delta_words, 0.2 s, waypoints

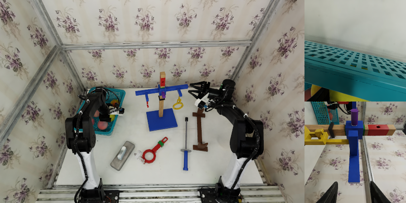R 212 643 607, -94 0 35, 0 -100 1, 50. L -291 855 562, 8 98 18, 2 18 -98, 64. Camera 923, -1 78 63, 100 1 0

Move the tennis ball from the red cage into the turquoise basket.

R right 0 tipaway 0 open 1 L down 3 away 2 tipaway 1 tipright 1 close 11
